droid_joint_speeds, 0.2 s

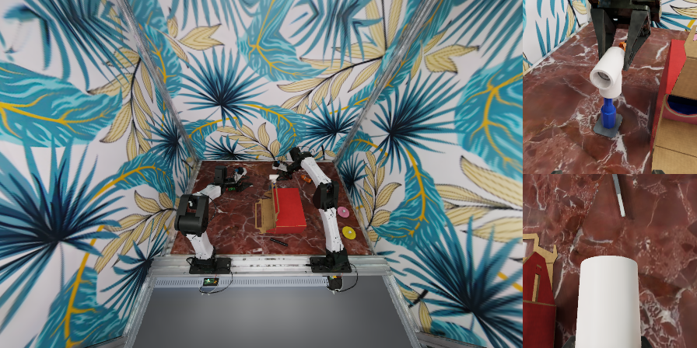R joints 15 142 139 -74 -42 -68, 474 -59 134, -3 69 -72, 100 -1 -5, 33. L joints -4 103 61 10 61 30, 419 121 171, 32 -90 -28, -94 -34 0, 51. Camera -105 62 890, 63 -2 -78, -1 -100 2

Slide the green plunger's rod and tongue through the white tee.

[0.00, -0.04, -0.30, 0.27, 0.00, 0.00, 1.00, 0.00, 0.00, 0.00, 0.00, 0.00, 0.00, 0.45]
